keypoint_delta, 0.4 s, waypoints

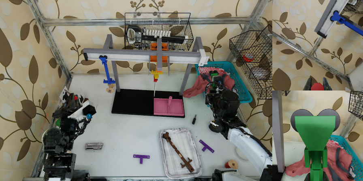R 370 619 513, 15 17 97, 97 -24 -10, 14. L -254 501 373, 0 -21 98, 49 85 18, 14. Camera 881, -2 78 62, 100 2 0

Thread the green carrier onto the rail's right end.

R506461507488427503460430507 L500500500493488498507512503
